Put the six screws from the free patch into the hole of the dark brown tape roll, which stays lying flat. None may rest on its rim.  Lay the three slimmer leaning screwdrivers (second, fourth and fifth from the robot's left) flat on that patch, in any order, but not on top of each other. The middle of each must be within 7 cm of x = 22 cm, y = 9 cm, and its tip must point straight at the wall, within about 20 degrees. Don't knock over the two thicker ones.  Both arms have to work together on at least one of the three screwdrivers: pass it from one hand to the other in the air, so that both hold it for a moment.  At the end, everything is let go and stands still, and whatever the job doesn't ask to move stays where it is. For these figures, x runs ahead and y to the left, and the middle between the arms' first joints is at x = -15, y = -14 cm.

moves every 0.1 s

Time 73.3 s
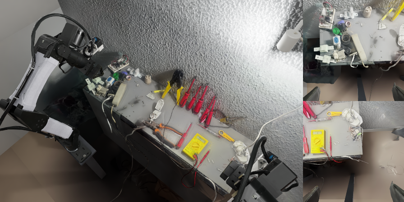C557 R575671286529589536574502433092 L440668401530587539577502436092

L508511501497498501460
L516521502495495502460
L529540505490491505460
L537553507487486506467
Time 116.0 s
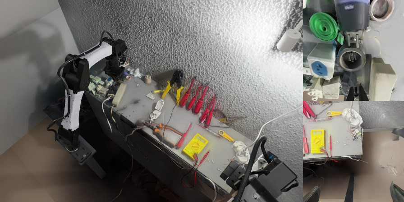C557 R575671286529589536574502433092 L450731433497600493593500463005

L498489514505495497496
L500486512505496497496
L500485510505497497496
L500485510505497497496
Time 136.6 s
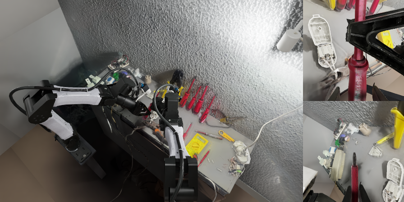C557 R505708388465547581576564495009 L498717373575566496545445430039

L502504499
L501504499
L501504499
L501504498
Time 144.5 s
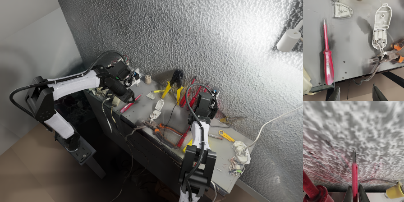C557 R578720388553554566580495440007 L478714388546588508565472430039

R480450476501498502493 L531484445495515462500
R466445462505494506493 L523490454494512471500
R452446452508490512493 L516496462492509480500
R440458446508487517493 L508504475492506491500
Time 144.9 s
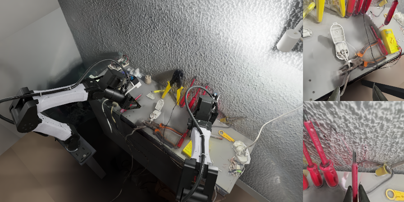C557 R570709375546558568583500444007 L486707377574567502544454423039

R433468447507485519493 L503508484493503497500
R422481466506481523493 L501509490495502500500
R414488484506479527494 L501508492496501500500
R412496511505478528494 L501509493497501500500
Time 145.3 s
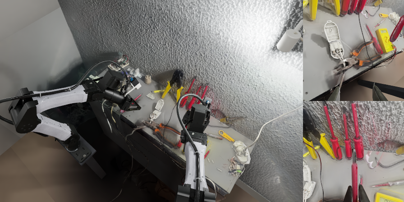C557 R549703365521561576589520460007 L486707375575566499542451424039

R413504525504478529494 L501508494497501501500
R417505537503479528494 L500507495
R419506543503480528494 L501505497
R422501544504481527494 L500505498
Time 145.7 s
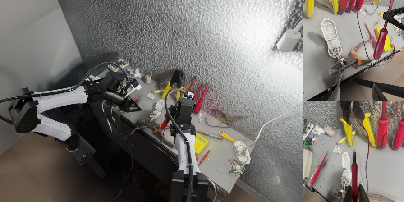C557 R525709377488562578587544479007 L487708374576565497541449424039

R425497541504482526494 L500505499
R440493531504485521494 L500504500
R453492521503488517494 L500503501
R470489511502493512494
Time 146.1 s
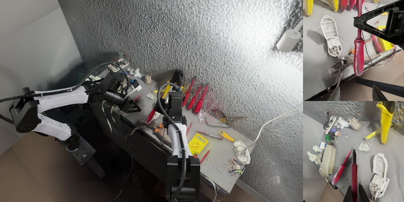C557 R509711387466556575580560491007 L487709374575566497542449425039

R481487506502496508494
R487487503503497505494
R489488503503498503494
R490489502502498502494
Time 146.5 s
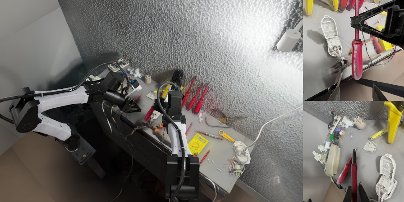C557 R507710387463555575578563493007 L487709374575566497542449425039

R491491502502498502494
R492491502502499502494
R495495500
R498496500
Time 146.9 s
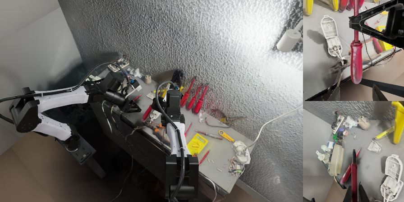C557 R505709388461553575577564494007 L487709374575566497542449425039

R500497500
R500497500
R500498500
R500498500
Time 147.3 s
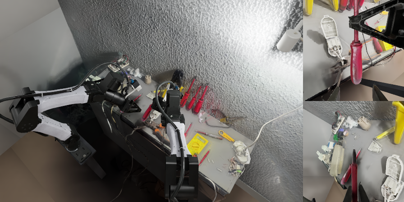C557 R505709388461553576576564494007 L487709374575566497542449425039

hold
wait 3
L507506499
L515512499499499499500
L522521498497498501500
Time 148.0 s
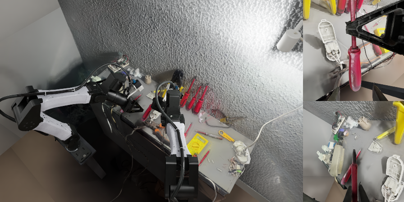C557 R505708388461553576576564494007 L490711374576564496540449424039

L524528497495496502500
L521526498496495503500
L516522499497495503500
L508513501498495502500
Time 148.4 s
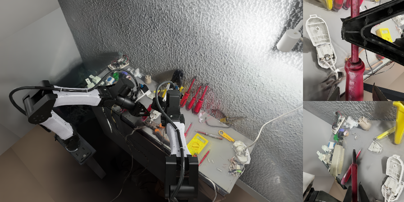C557 R505708388461553576576564494007 L497718373576565495541446426039

L503507502499496502500
L500503502500497501500
L500501501
hold
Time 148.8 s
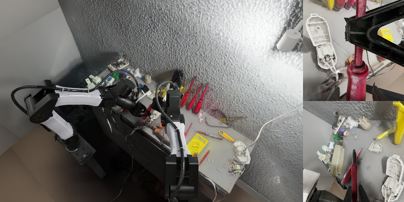C557 R505708388461553576576564494007 L498719373576565495542446428039

L500502501
hold
hold
hold
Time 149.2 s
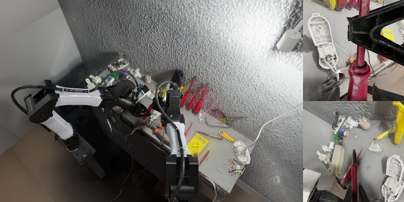C557 R505708388461553576576564494007 L498719374575566497544446428039

hold
L500500500500500500470
L500500500500500500470
L500500500500500500486
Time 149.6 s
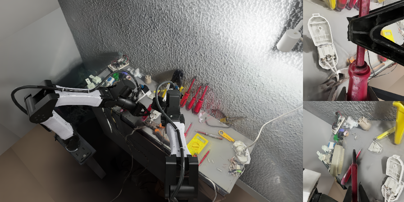C557 R505708388461553576576564494007 L498719373575566497544446428023

L500500500500500501487
L500500500500500501487
L500500500500500500487
R501499499500500500524
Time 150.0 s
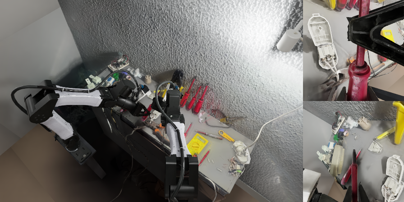C557 R505708388461553576576564494010 L498719374575566497544446428023

R501500499500500500524
R507492488500500500516
R513486476
R528481464501505494500 L493502504499499507490
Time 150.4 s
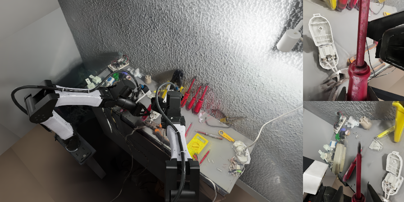C557 R506705383462552576577564495029 L497720373574567496545447428023

R543480458503510489500 L486504508499498514490
R559491463505519479500 L479501519501496523490
R569504472506526471500 L477495530504495527490
R572516485505531466500 L474495538506494531490
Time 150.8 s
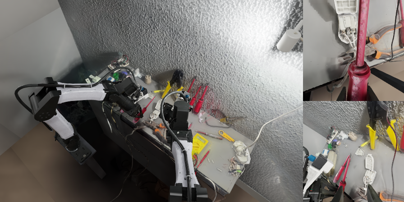C557 R520696372485548587585550487029 L487725374547588492564460434023

R574524491503535464500 L471499541507494533490
R577532512501532469491 L472503540507495534490
R578537528499527474491 L473506539507495534490
R571548546496522480500 L479517534507496524490
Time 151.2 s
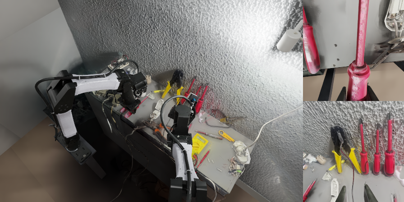C557 R540701378523538589590528465021 L477729381508599493577490437023

R564550555495518483500 L484527530507497514490
R547536547497513487500 L488530521505498506490
R535524535498509489500 L491533514503499503490
R524515519498506493500 L492529508501500503490
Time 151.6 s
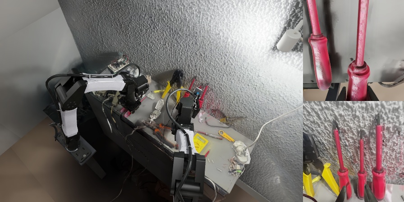C557 R552710391538536585587517455021 L474738386500600497578498438023

R517512510498505495500 L493523506
R513514505497503497500 L495518506
R511516504497503498500 L495516506
R510517504497502499500 L495511505
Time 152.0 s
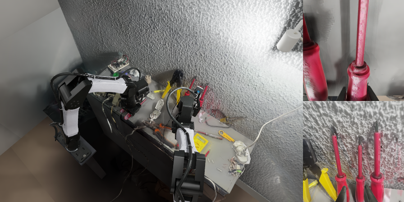C557 R554709393540534585587515453021 L474744386499600497578499438023

R510517504497502499500 L495506505
R509515502497502499500 L496503506
R506508501 L496502506
R502501501 L496502506
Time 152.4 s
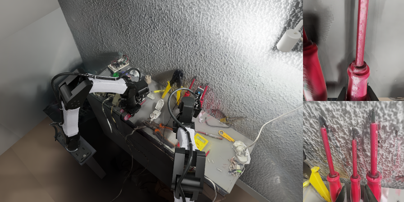C557 R556714393542536583586513451021 L474745386499600497578499438023

R501498501 L496502506
L497502505
L498501503
L499501501
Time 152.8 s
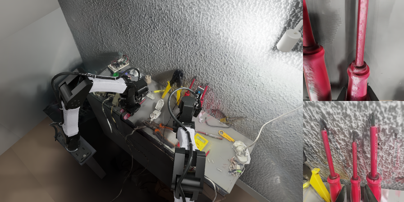C557 R556713393542536583586513451021 L473745387498600498578500438023

hold
hold
hold
R503504507 L500500500500500500514
R507507515 L500500500500500500510
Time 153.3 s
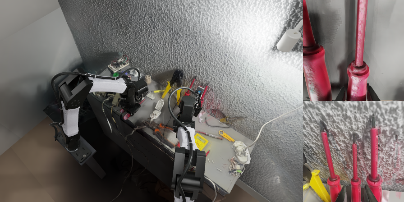C557 R557713395542535584586513451021 L473745387498600498578500438030

R511512522 L500486500500500500506
R513515525498499499500 L500471500
R511514523 L502461502
R507511520 L509454507503500495500
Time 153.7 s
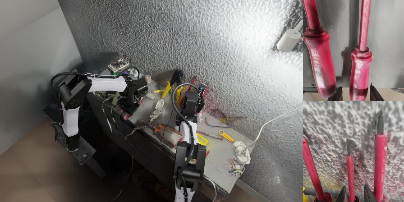C557 R562717403544536582585511449021 L471741386494600495578502438033

R502505513 L511463507504500494500
R498502507500497500500 L509474506504500494500
R496501503500497501500 L506483503503500496500
R496501502 L505485503502500497500
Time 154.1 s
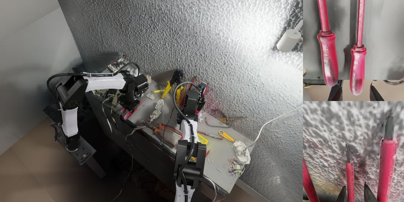C557 R563718405544535582586511449021 L472737387496600496578501438033

R496501502 L505485503502500497500
R496501501 L505485503502500496500
R497501501 L505487503503500496500
R498502500 L504491502502500497500
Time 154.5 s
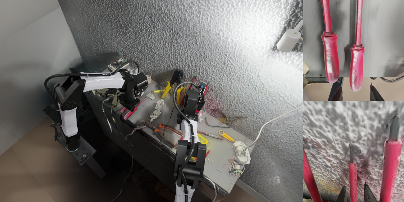C557 R563718405542535583586512451021 L473734388499600498578500438033

R499502500 L502495501
hold
hold
hold
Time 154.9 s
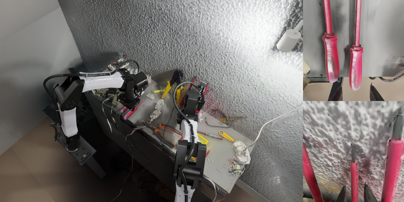C557 R562718405542536584587512452021 L473733388499600499578500438033

R500501499500500500479 L502486497
R500501499500500500479 L504472495
R500501499499501500491 L514464491502503483507
R501501499499501500491 L521465486504506466507
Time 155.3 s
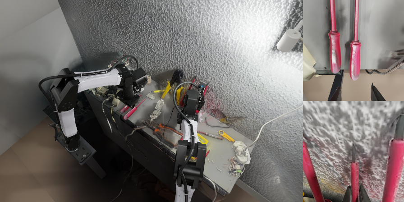C557 R562718405541536584587512452009 L475724388508600502578495437037

R499490495500501500491 L522469475502510458500
R496479490 L519476464498514459500
R490466481500500500491 L519484462495515461500
R484453472500499501492 L519486461495515462500
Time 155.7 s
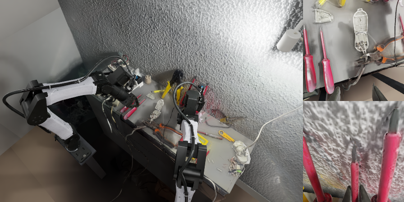C557 R562718402541540582587510452009 L484711382557582508560466427039

R471447458501495505492 L514491465494514471500
R459445448503492509492 L508497470493511480500
R446452443504488513492 L504504479492508490500
R438461443503486516492 L501509485493505496500
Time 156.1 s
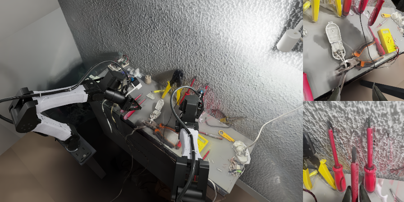C557 R552707385533546583589516456009 L487707376574567501543453423039

R430476456500482520492 L500509490494503499500
R424484470499479524492 L499509492495502500500
R419494496498476528492 L499509493495501500500
R416502513496473531492 L499509494496501500500
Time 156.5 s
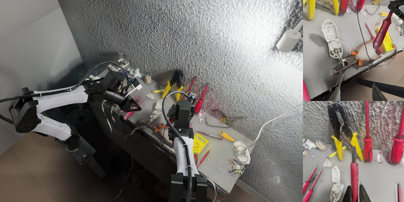C557 R531705377505555583590534472009 L487708374575566498541451423039

R418503526497473532492 L499507495497501500500
R421503533497474531492 L500505497
R435503524497478525492 L500503498
R448498516498483520492
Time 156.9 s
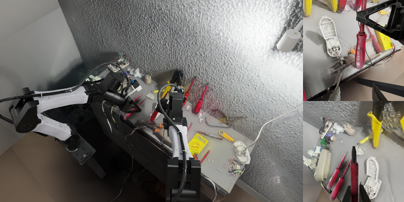C557 R512711386472556578582556488009 L487709373575566496541449424039

R466491507500489513492
R478486503501493508492
R485487501502496505492
R488489501502497504492
